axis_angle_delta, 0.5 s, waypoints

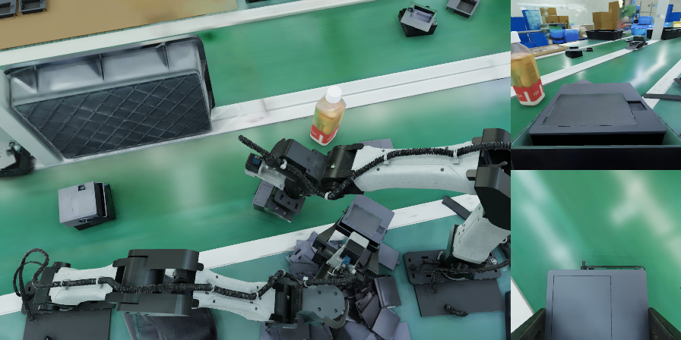R 180 -44 68, 22 43 -87, 90 -45 0, 80. L 56 -198 117, 79 -62 -4, -62 -79 -1, 82. Camera -148 7 884, 43 -1 -90, -7 -100 -2

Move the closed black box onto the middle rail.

right position: 4.5 -14.8 14.4; rotation: -0.57 0.39 -0.72 4.7; gripper: 6.8
left position: 0.0 0.0 0.0; rotation: -0.97 0.04 0.25 0.1; gripper: 6.0
